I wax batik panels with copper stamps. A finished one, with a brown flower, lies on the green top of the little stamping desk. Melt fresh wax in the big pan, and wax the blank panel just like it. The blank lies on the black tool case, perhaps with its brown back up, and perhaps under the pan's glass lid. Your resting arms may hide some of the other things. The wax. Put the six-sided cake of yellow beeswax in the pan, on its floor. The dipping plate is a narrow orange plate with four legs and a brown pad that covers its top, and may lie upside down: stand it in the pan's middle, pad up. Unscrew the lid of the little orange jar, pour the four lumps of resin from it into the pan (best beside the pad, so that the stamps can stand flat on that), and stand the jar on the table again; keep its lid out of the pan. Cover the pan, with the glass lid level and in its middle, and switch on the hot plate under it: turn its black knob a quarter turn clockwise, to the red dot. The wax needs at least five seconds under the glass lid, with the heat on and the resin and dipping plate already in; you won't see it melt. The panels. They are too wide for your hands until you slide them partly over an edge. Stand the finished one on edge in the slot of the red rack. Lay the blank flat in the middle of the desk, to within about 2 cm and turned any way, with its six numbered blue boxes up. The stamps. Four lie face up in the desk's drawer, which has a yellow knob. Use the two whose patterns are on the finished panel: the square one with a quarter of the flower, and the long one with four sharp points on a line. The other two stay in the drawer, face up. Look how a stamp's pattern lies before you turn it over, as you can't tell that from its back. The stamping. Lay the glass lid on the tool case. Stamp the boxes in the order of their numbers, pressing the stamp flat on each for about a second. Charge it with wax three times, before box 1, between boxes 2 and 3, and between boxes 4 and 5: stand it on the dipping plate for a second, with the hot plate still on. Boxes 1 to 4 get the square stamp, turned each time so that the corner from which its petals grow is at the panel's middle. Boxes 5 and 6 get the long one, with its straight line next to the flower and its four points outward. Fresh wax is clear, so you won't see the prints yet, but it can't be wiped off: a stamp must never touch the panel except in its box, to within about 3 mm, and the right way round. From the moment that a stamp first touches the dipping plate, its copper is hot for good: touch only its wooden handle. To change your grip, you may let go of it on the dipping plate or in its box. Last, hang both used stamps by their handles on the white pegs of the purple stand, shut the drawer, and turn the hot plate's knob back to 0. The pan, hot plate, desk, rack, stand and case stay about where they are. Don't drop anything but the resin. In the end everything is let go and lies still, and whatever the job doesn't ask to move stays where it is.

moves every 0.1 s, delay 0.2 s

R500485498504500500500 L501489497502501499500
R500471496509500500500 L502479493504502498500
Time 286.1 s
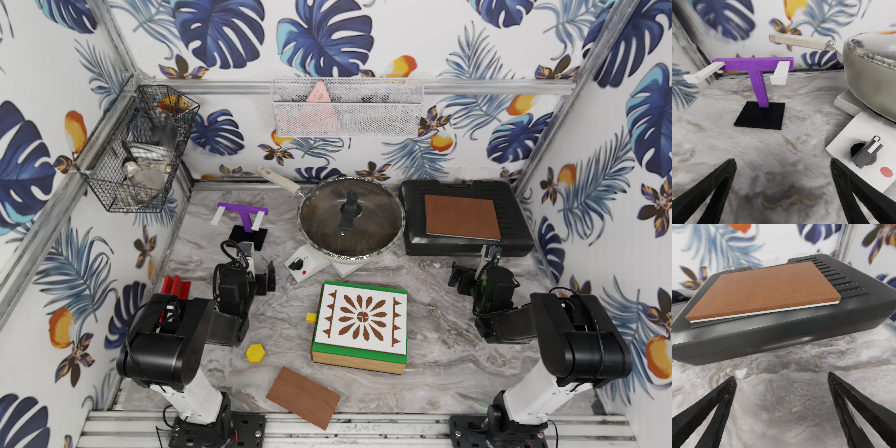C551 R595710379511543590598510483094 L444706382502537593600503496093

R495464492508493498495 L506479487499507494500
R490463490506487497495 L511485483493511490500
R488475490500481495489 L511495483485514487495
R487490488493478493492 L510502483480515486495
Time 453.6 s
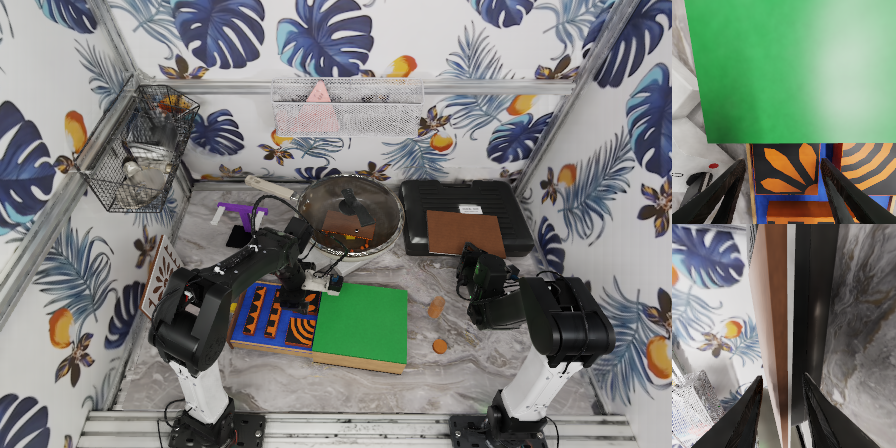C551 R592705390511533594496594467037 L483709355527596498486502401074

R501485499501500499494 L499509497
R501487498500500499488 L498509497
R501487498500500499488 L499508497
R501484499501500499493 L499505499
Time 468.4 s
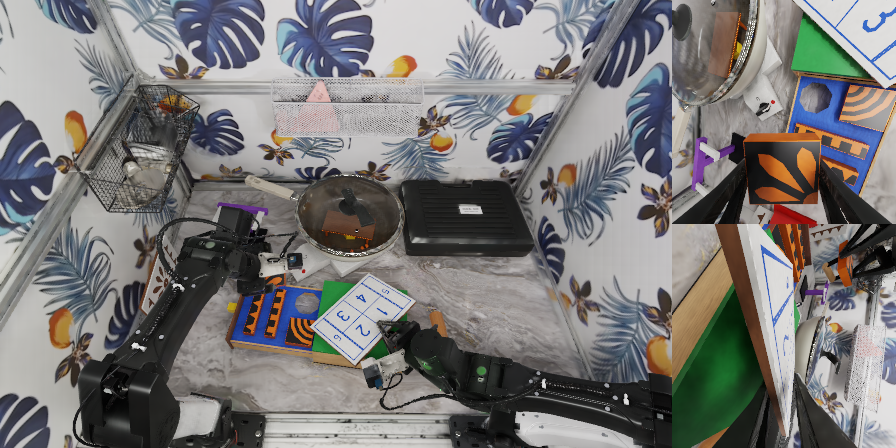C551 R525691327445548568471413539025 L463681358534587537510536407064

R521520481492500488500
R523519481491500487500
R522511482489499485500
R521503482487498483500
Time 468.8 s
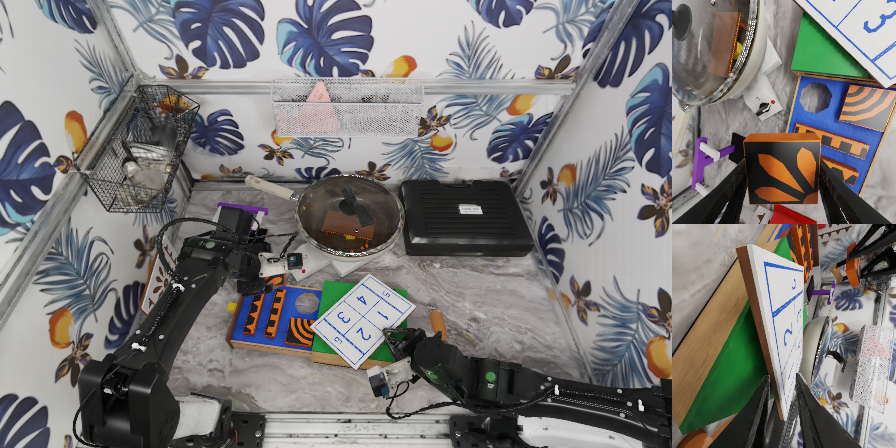C551 R528693323446553566469415543026 L463681358534587537510536407064

R518487484486498482500
R517481483484498482500
R511481488487498486500
R506485493491499491500
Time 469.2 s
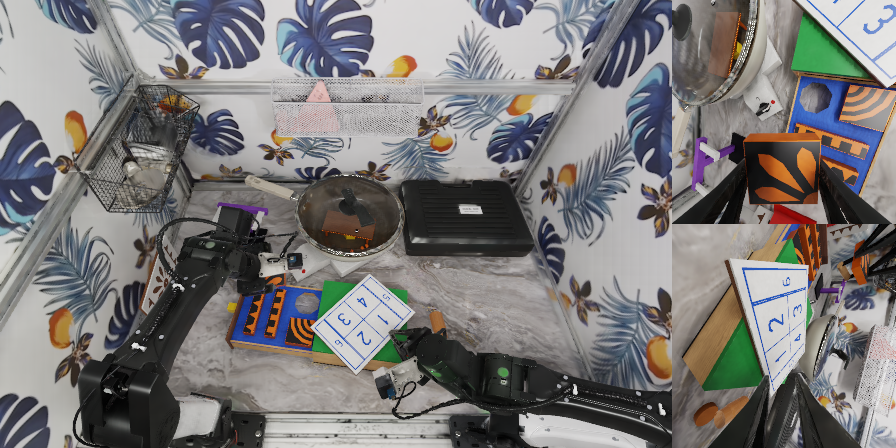C551 R531687320450560562464420548026 L463681358534587537510536407064

R507502493493499491500
R509509493494499491500
R509512493494498492500
R508510494495498493500
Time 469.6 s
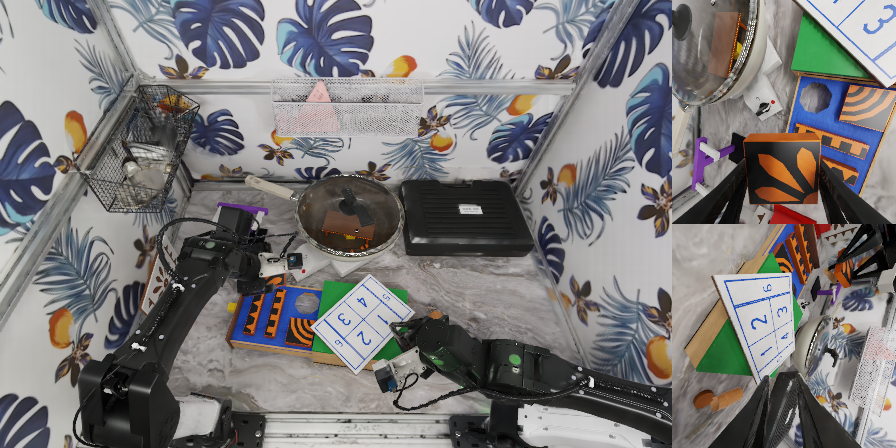C551 R530678320452564560462423552026 L463681358534587537510536407064

R507508494495498494500
R507508494496498494500
R506507495496499494500
R505506496497499495500
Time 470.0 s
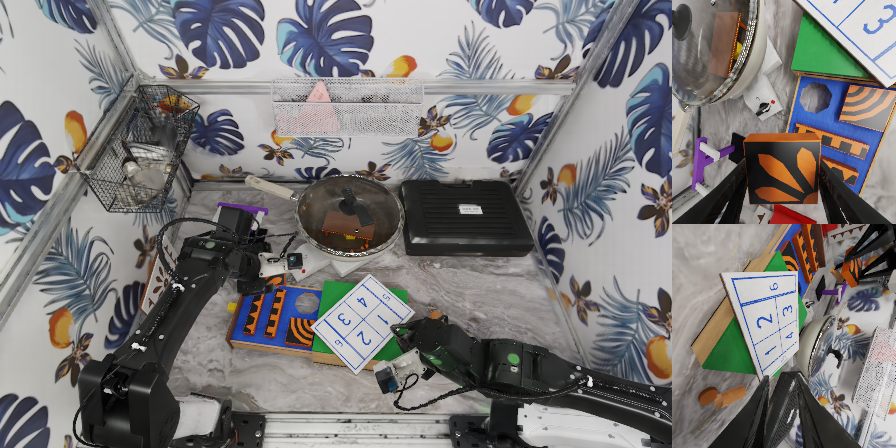C551 R531679319453566558460425553026 L463681358534587537510536407064

R504504498498500497500
R502503499
hold
hold
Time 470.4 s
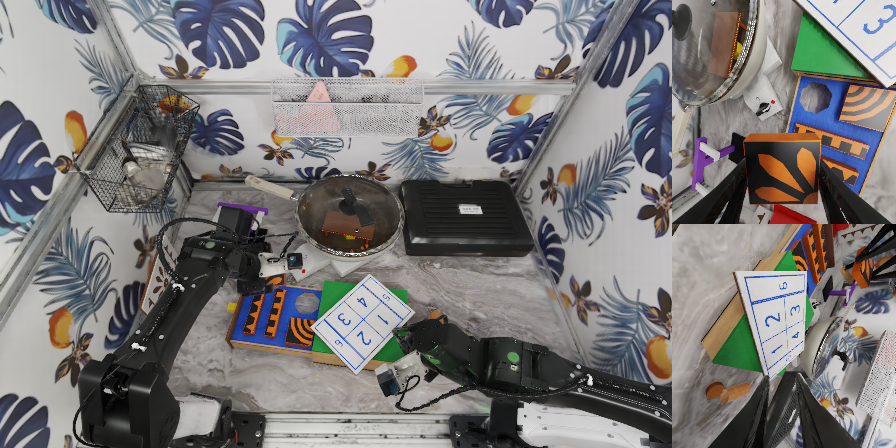C551 R532681318455570556456429555026 L463681358534587537510536407064

hold
R494495508498504506500
R488491516495507511500
R485487529494513515509
R482482537493517518508
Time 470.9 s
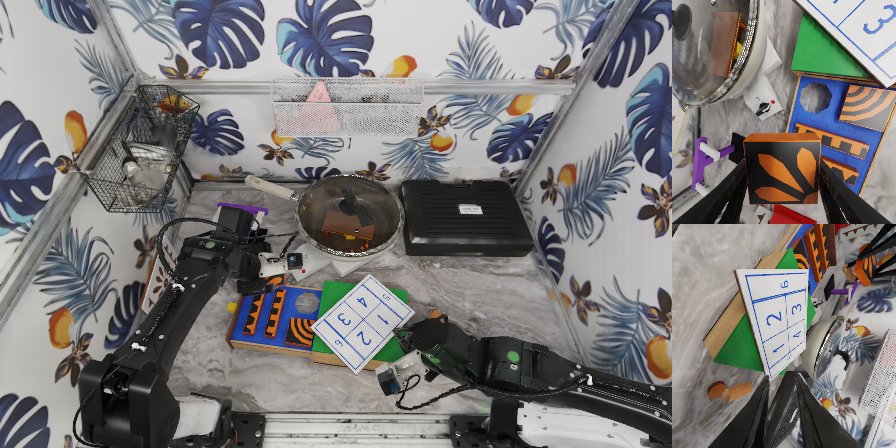C551 R533681319456571556458429557026 L463681358534587537510536407064

R481481541493518519509
R482479543493519520505
R485482529496513516500
R485480530496513516500
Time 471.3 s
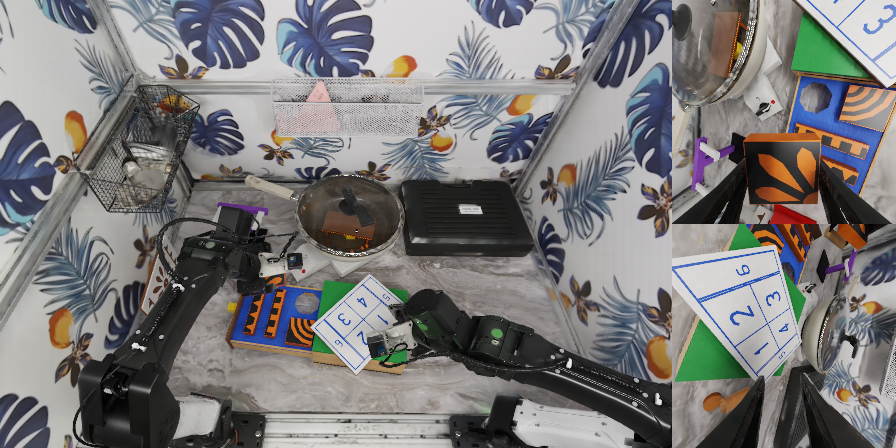C551 R530679331459571558479431569037 L463681358534587537510536407064

R486481533495514516500
R488484529496512513500
R488484532496514514508
R488484533494515515508
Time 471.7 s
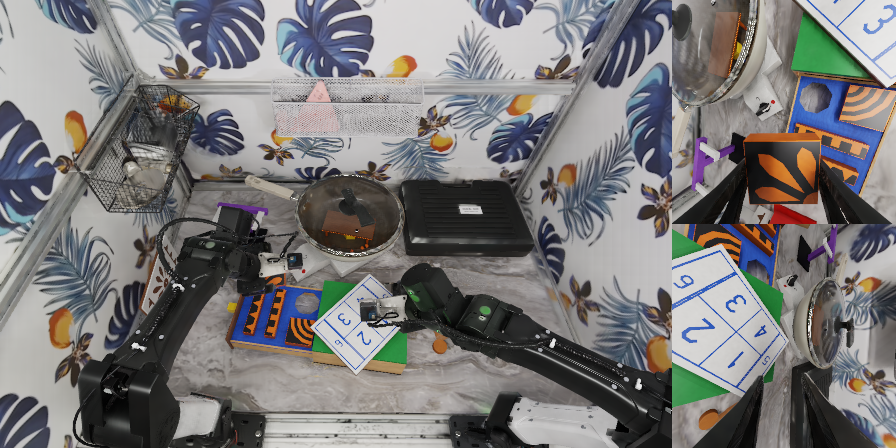C551 R528675341460569561499434575039 L463681358534587537510536407064

R489486528496512512505
R490485531495514513505
R490485532494516514505
R492488527495513511500
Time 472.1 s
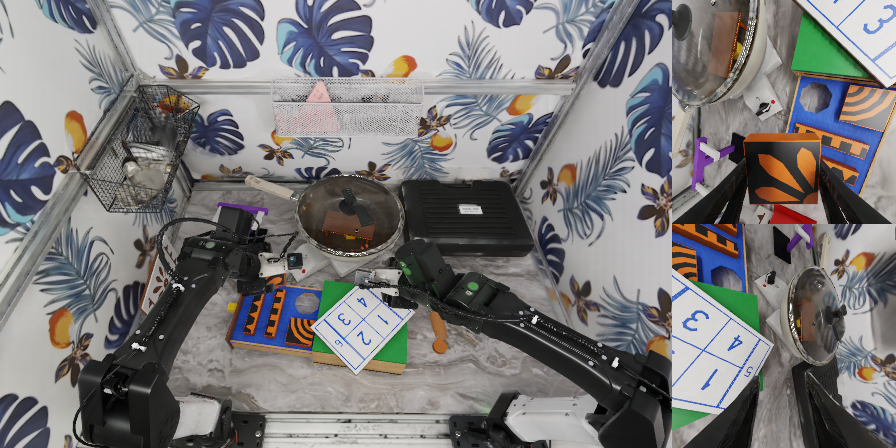C551 R526672351463568563517439577048 L463681358534587537510536407064

R493489529494515512505
R493491530493516512500
R492488538492519515506
R492488540491521516500
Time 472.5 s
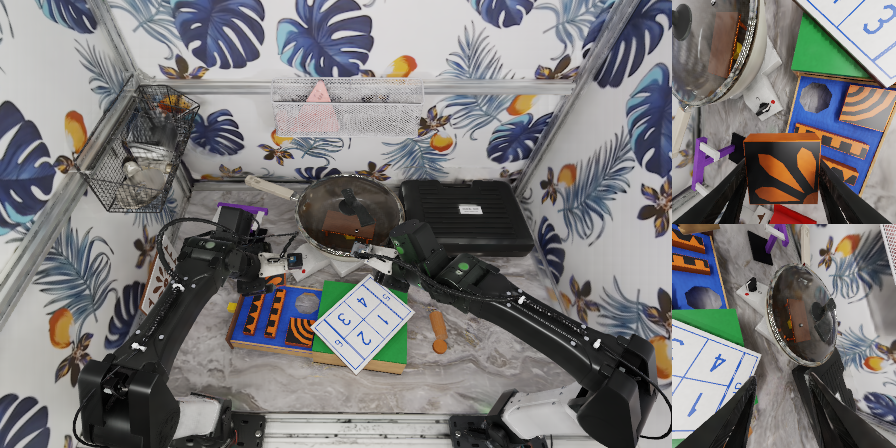C551 R524668360465567565535445576054 L463681358534587537510536407064

R493490537490522516507
R492491535490522516505
R493495533490522516507
R495498531489522516505
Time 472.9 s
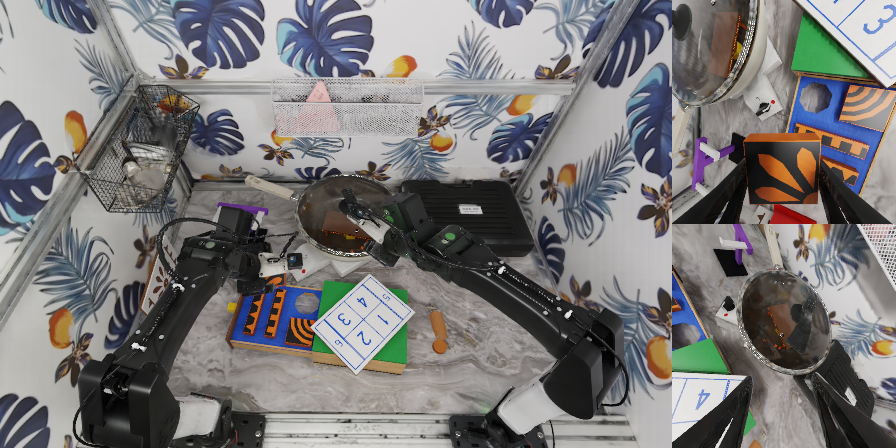C551 R521663374468567567558458569062 L463681358534587537510536407064

R496501529489523516507
R496501527489523516505
R497504524490523516506
R497507522490523516500
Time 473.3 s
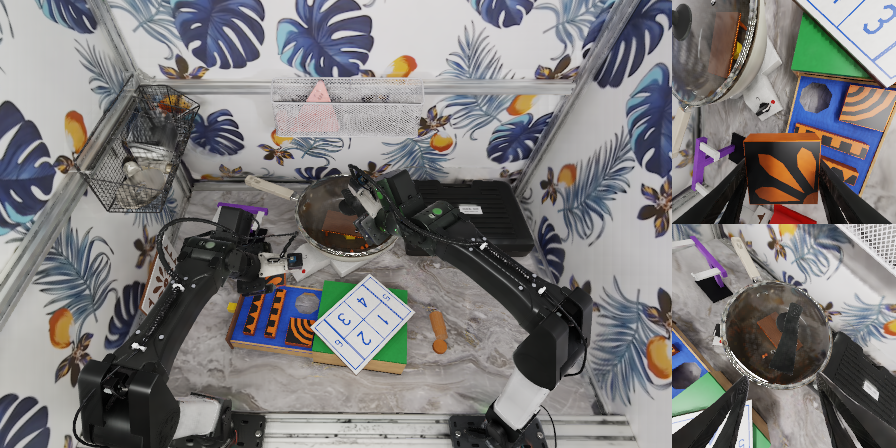C551 R519660384472568568578475558071 L463681358534587537510536407064

R496510521492520515500
R495512523494518513500
R494514522496513509500
R494515520499508506500
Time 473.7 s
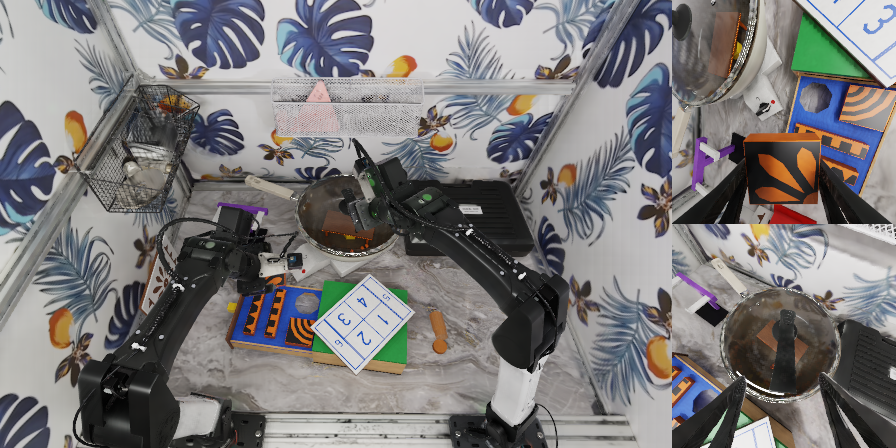C551 R517661391474569567591494542075 L463681358534587537510536407064

R494513517500505503500
R494510516502503502500
R494507515503502502500
R495506513503501501500
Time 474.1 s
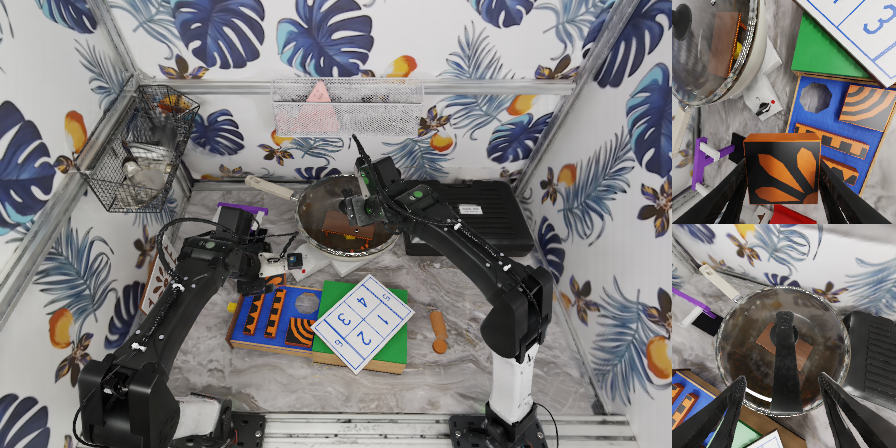C551 R516665396475571566594500535075 L463681358534587537510536407064

R497506512502501500500
R498508511
R498510510501501499500
R498508509
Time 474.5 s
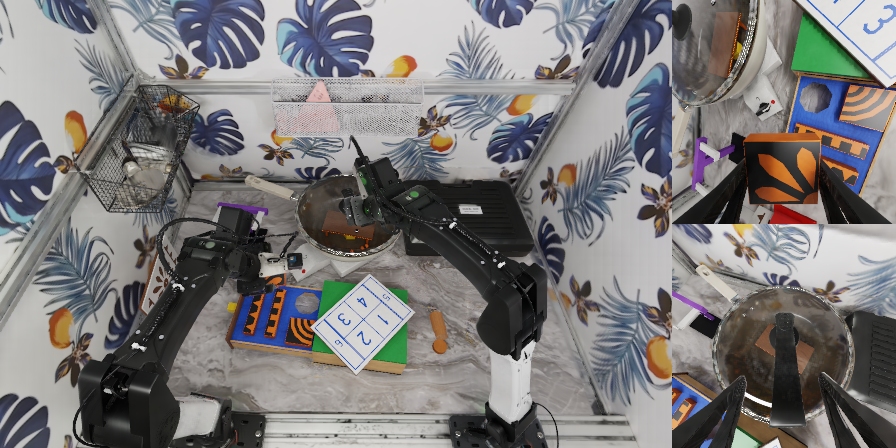C551 R515667397476571566594501534075 L463681358534587537510536407064

R498505508
R498504508
R498503507
R498503507
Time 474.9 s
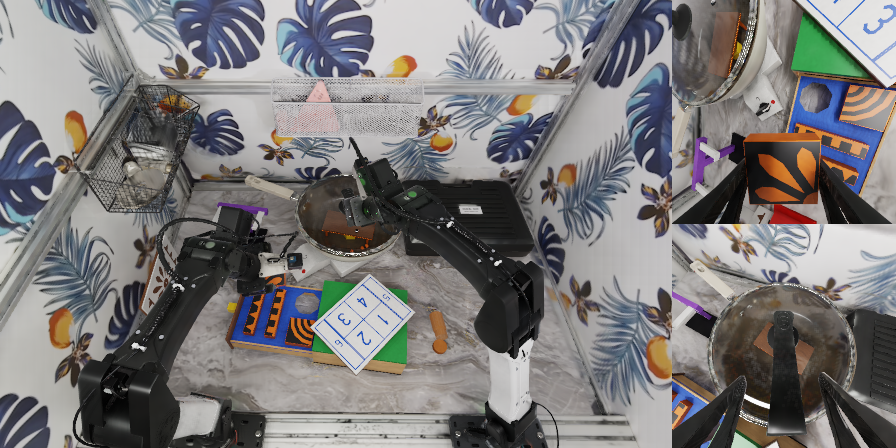C551 R515669398476572566594500534075 L463681358534587537510536407064

R497503507
R498503506
R499503505
R500501503
R501499502
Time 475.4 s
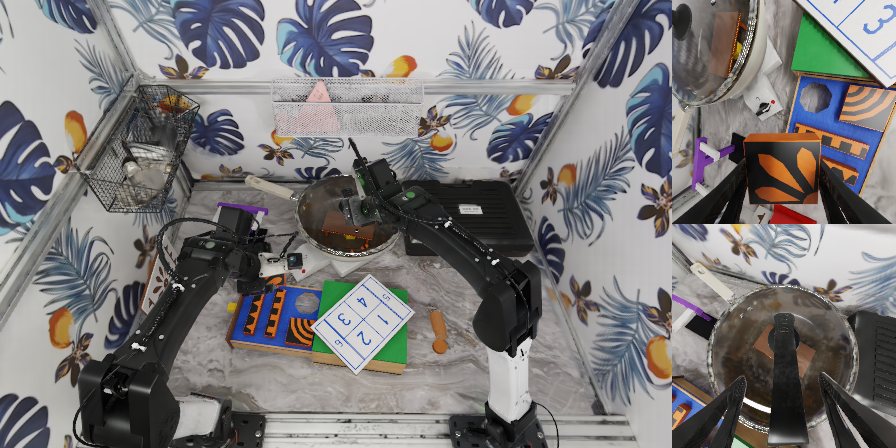C551 R514670399476571566594501533075 L463681358534587537510536407064

R501498501
hold
hold
hold
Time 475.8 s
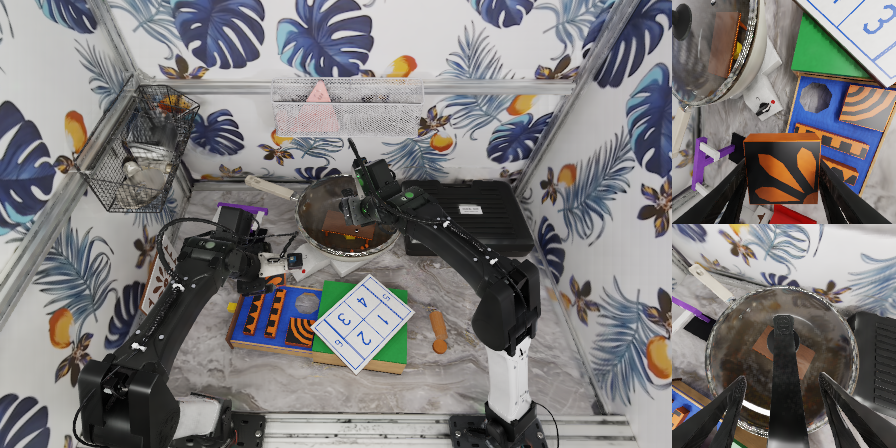C551 R514670400476570567594500533075 L463681358534587537510536407064

hold
R497502505501499502500
R493504512502499505500
R493513516501499504500
R494520516500499503500
R494521513
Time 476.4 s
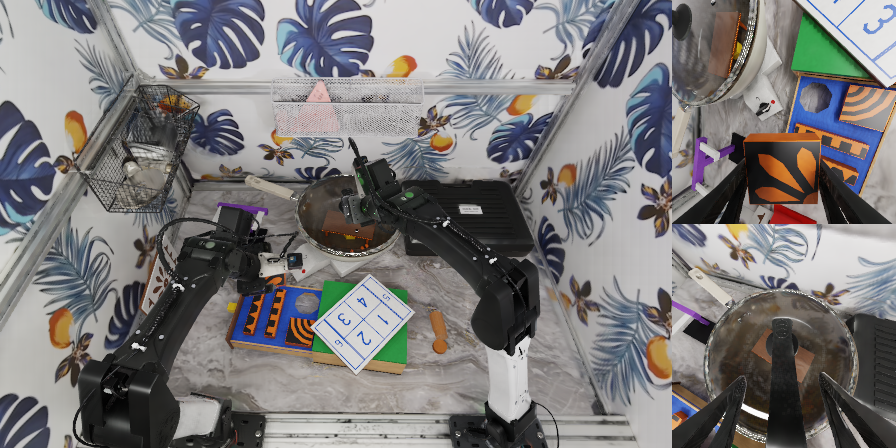C551 R514670402476569569595501532075 L463681358534587537510536407064

R493517511
R493513507499498502500
R494512504
R495508501
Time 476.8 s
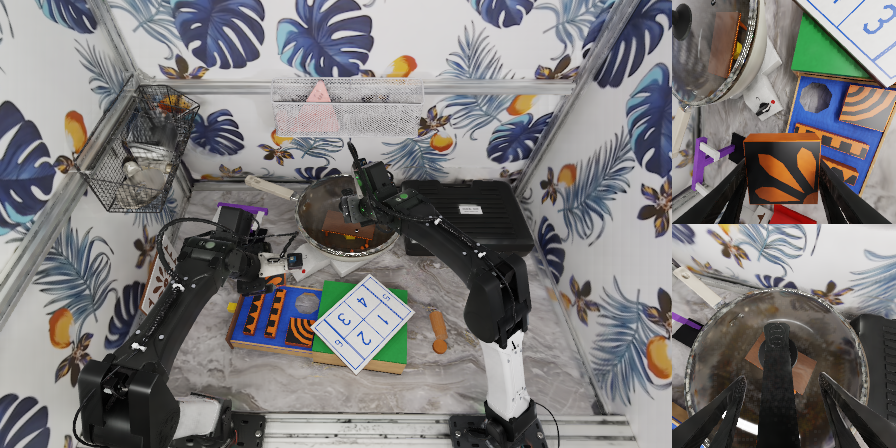C551 R514676407477569569595501531075 L463681358534587537510536407064

R495503500
R496503499
R496504499
R496504499
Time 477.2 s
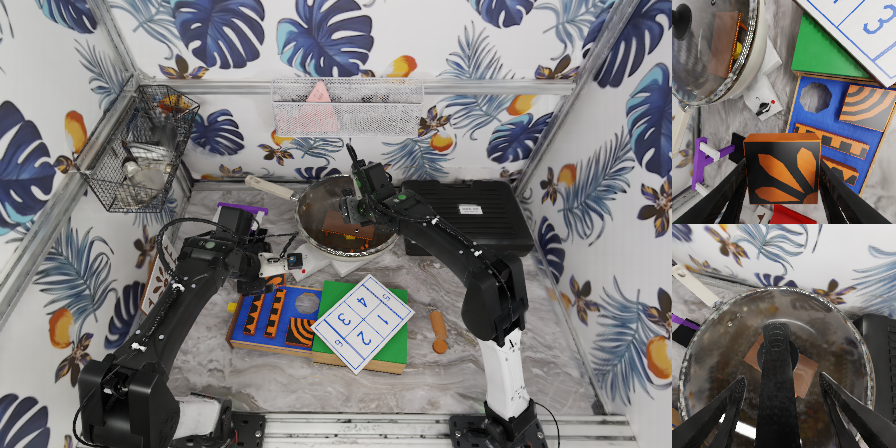C551 R514678408477569569595501531075 L463681358534587537510536407064

R496504499
R497504499498499500460
R498504499498499500460
R499504498498499500460
R499507496498500499463
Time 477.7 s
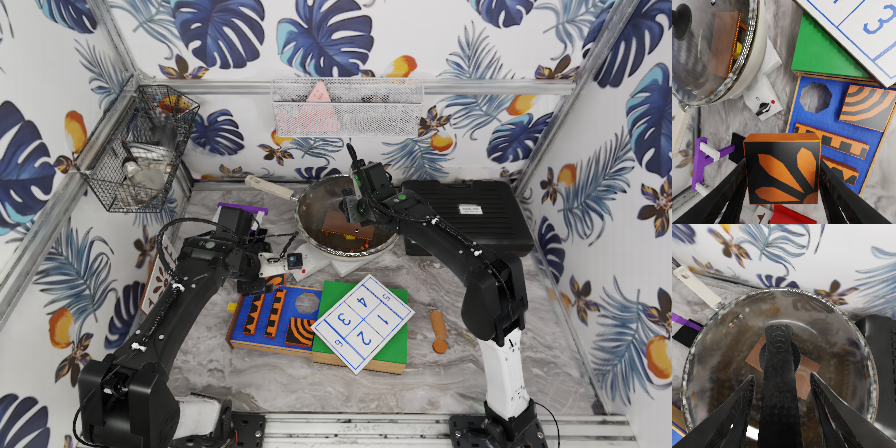C551 R513677408475568569595502532046 L463681358534587537510536407064

R501508497498501499469
R502508497498501499468
R502508498498501499468
R501504498
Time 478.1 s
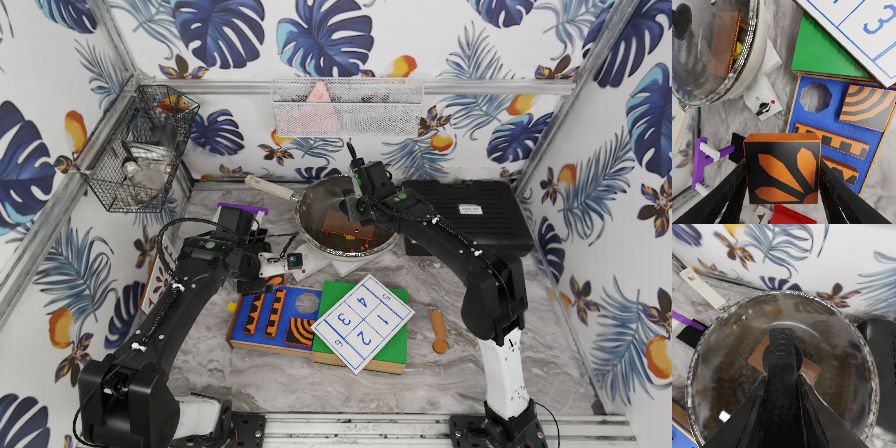C551 R512676408474568569594503533032 L463681358534587537510536407064

R501501499499501500490
R501494501501501501490
R500487503502501502490
R500478503504501503490
R499468503506501504490
R499457503508501506490
R499446503510501507490
R499442504511501508490
R498437504512501509490
R497438504512501509490
R497438504512501509490
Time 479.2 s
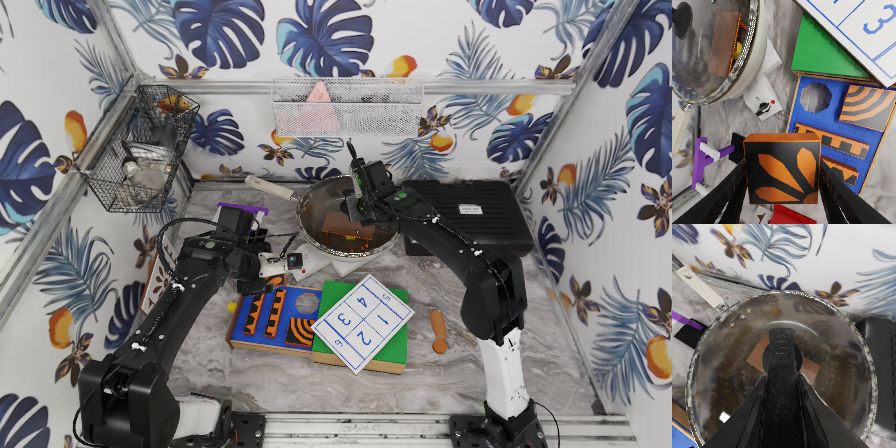C551 R513677408475569568594502533032 L463681358534587537510536407064

R497438505513501509490
R498438505513501509490
R498438506513501509490
R498439506513501509490
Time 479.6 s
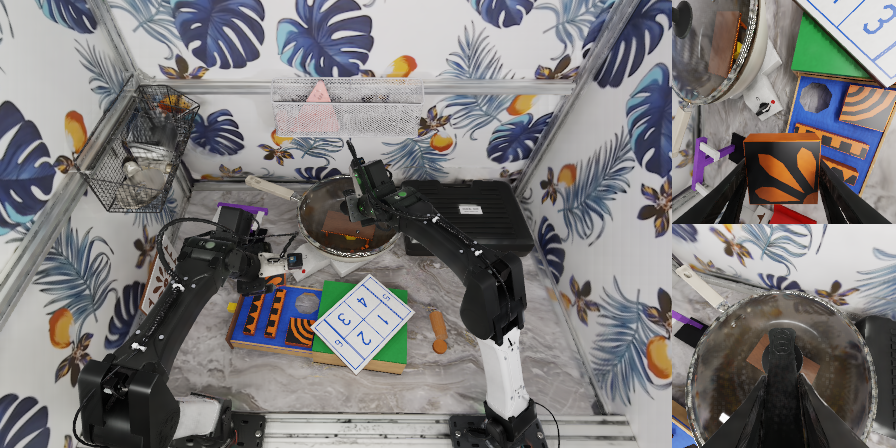C551 R513676408475569568594502533032 L463681358534587537510536407064

R498440506513501509490
R497443508514501509490
R497446509515501508490
R496448510515501508490
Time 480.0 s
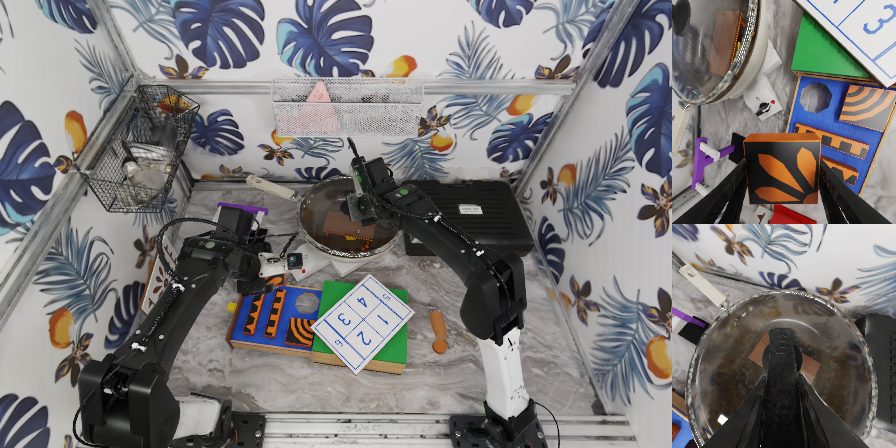C551 R513675406475571566594503533032 L463681358534587537510536407064

R497452510515501508490
R497458510514501507490
R496469510511500506490
R495483510508500504490
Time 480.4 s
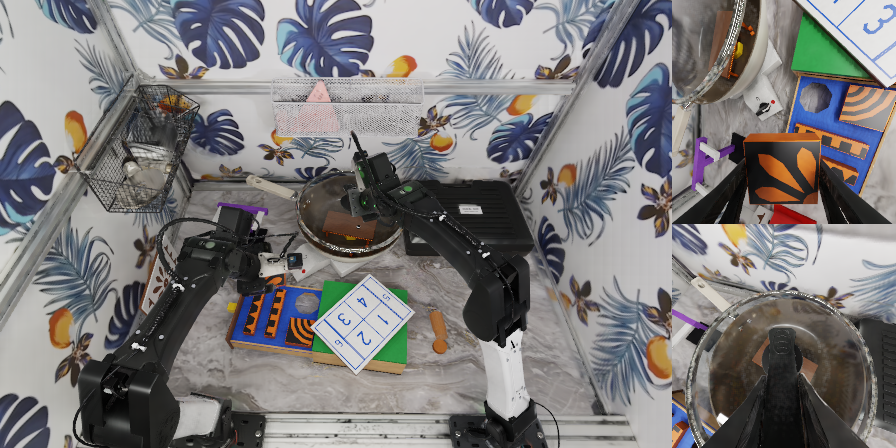C551 R514668406473567569595504532032 L463681358534587537510536407064

R495496509505500502490
R495504506
R497507505
R498509504
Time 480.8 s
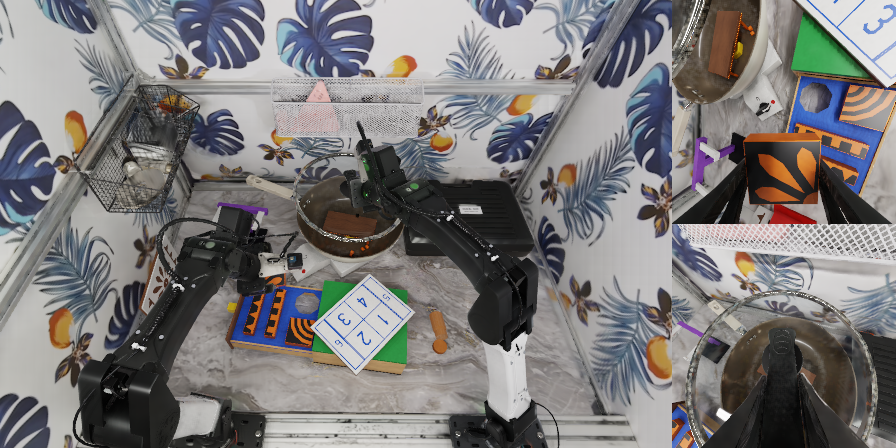C551 R513660408471560575595506532032 L463681358534587537510536407064

R498509503
R497509502
R497509503
R498509503
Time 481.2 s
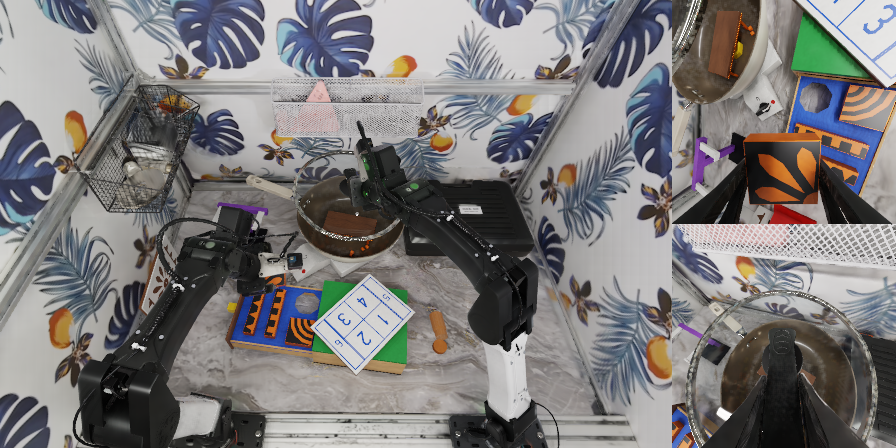C551 R513659408471559575595506532032 L463681358534587537510536407064

R498509503
R498508503
R498508503
R498507502
R498505501
R499500501
R499497501
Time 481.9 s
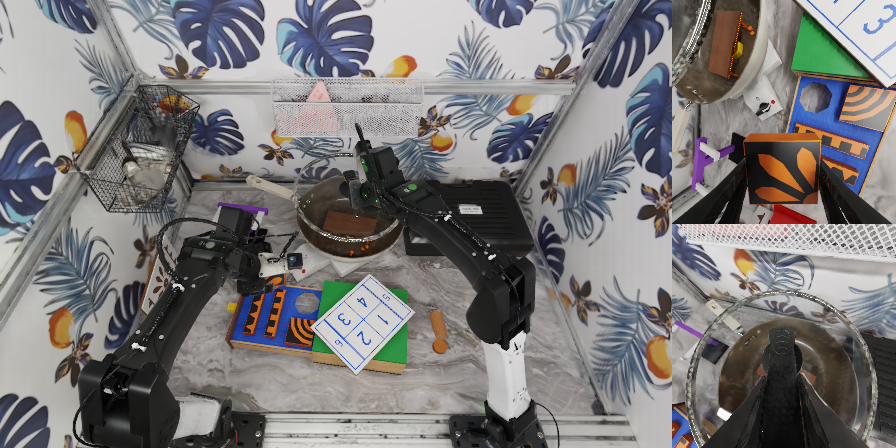C551 R513662409471560574595505532032 L463681358534587537510536407064

R499495501
R499495502
R499495502
R499495501
R499495501
R499495501
R499495501
R513493503502505502490
R527491505503511502490
R540491504502515502490
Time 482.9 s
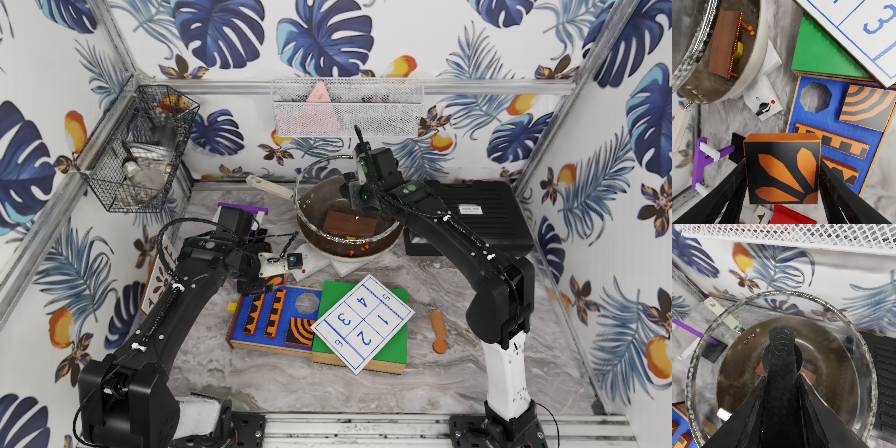C551 R513663409472561574595505532032 L463681358534587537510536407064

R553485502502518502490
R553474501504517503490
R555463500507517504490
R553459498508517505490
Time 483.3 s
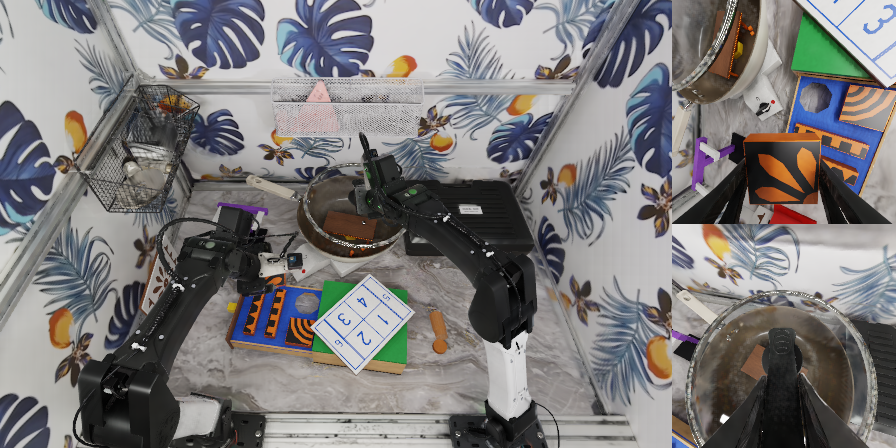C551 R521671410480565574597504523032 L463681358534587537510536407064

R544462496507514505490
R545468497506514504490
R547476498505515503490
R545481497504514502490
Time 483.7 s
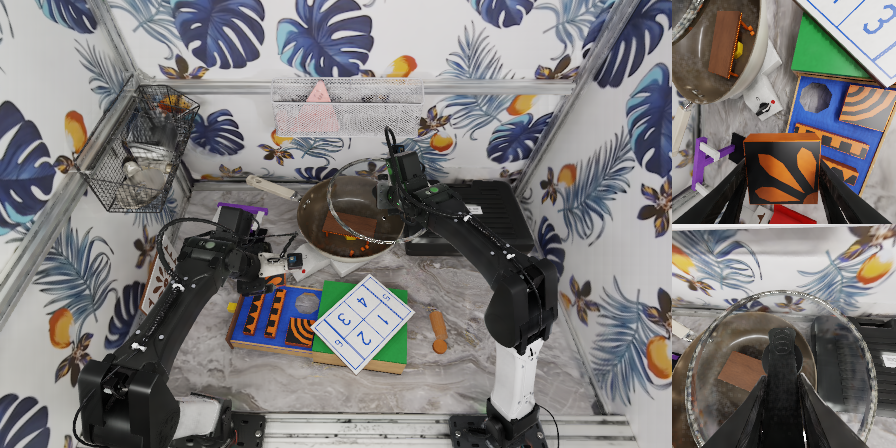C551 R535666411490562577600504509032 L463681358534587537510536407064

R549484497504515501490
R551482497504515501490
R546480496505514502490
R548477497505514502490
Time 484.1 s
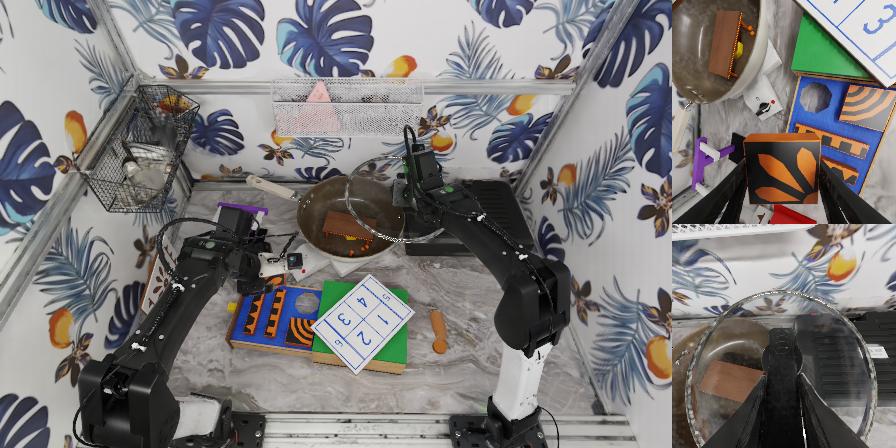C551 R547667412499563578600504497032 L463681358534587537510536407064

R550477497506515502490
R545478497506514502490
R547481497505515501490
R549483497505515501490
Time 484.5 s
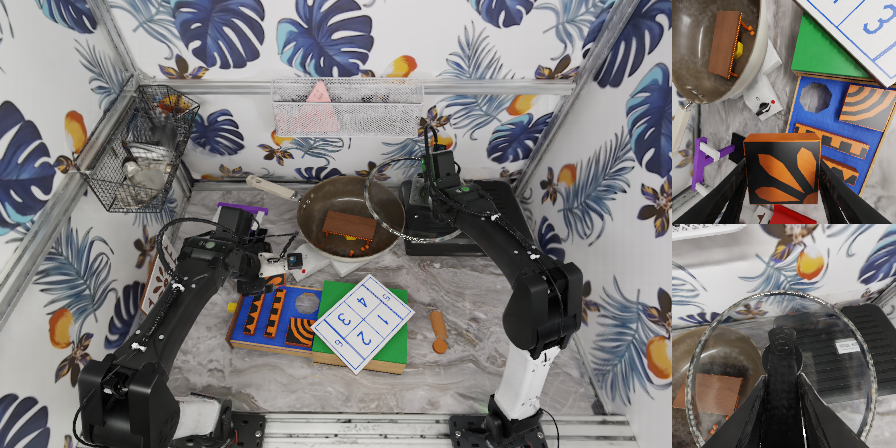C551 R560668413508563577599505486032 L463681358534587537510536407064

R545484497505514501490
R547486496505515500490
R549486496505516500490
R545485497505515500490
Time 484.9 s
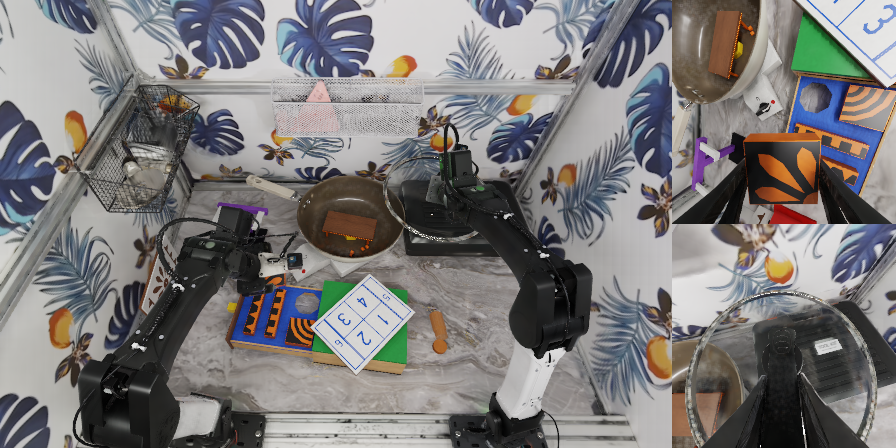C551 R573669414516562576597506475032 L463681358534587537510536407064

R546489498505517500490
R548493499506519500490
R542497499505518500490
R533508499501514499490
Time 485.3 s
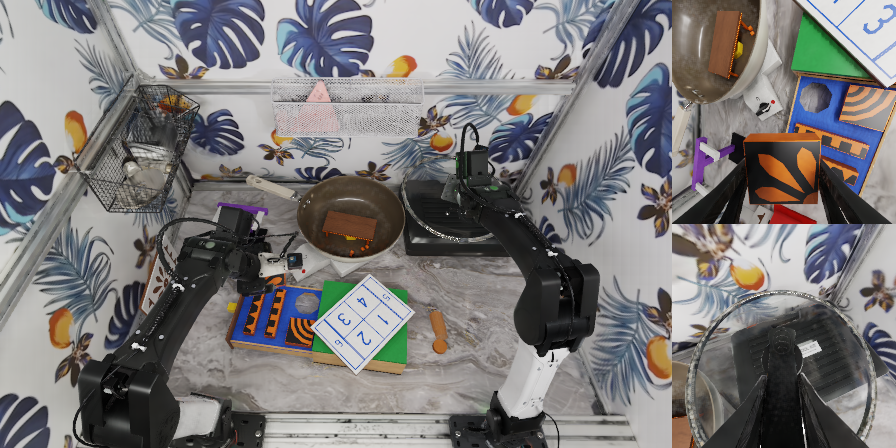C551 R586669415526561575593506463032 L463681358534587537510536407064

R524516499498511499490
R516522499496507499490
R510528500494506499490
R508529499494505499490
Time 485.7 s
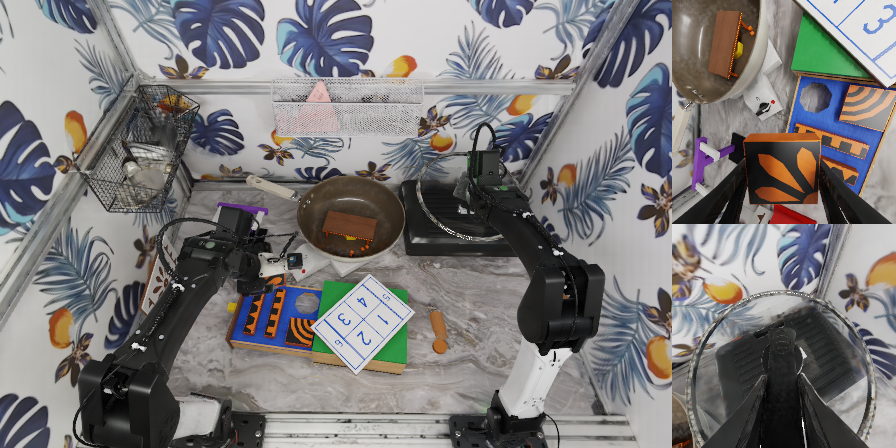C551 R594669416533559573588508454032 L463681358534587537510536407064

R508526498494505499490
R508521497495504499490
R508517497496504498490
R508514497496504498490
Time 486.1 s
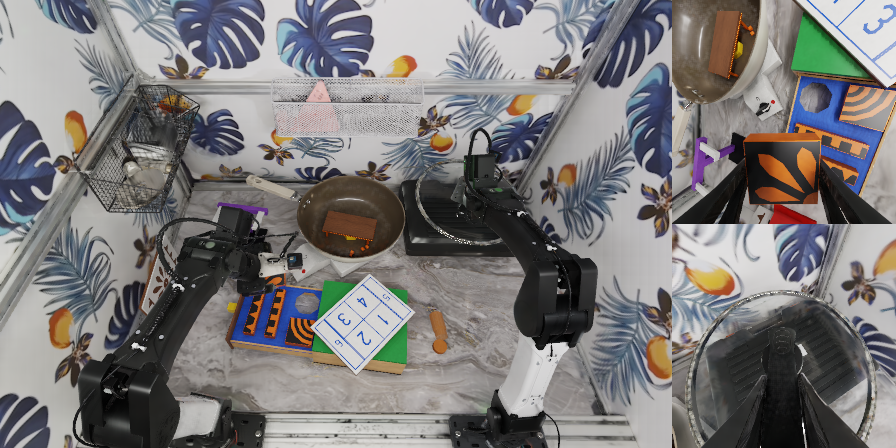C551 R594675417534562571588506453032 L463681358534587537510536407064

R508516497496504498490
R508518497495504498490
R508517497495504498490
R508515497496504498490
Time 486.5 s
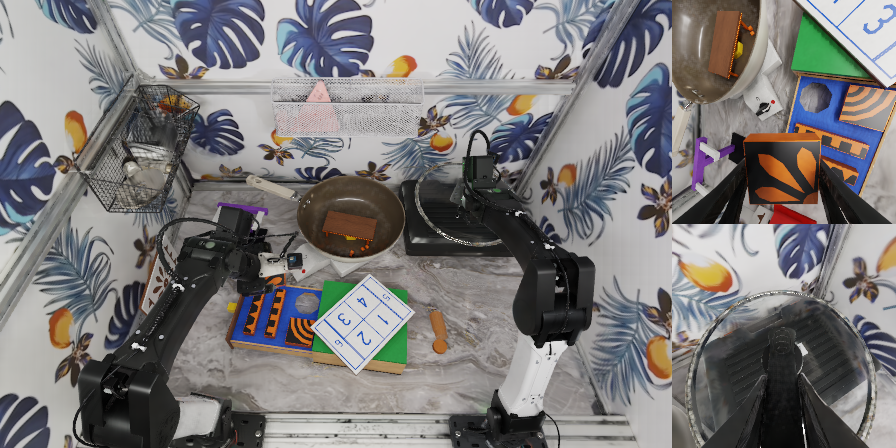C551 R594677417534563570588506453032 L463681358534587537510536407064

R508512496496504498490
R508509496497504498490
R508508496497504498490
R508508496497504498490
